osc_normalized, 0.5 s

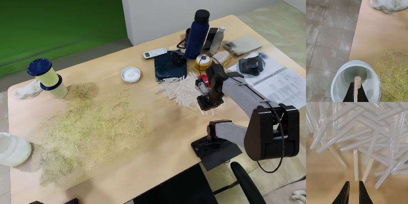R 153 -390 49, 14 1 -99, -6 -100 -2, 17. L 325 454 169, 54 13 -83, 23 -97 0, 7. Camera -107 -8 742, 48 -21 -85, -42 -91 -1

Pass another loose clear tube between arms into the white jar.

[-0.002, 0.003, -0.001, 0.004, 0.002, -0.001, 0.66, -0.001, 0.000, -0.004, -0.003, 0.004, 0.000, 0.99]
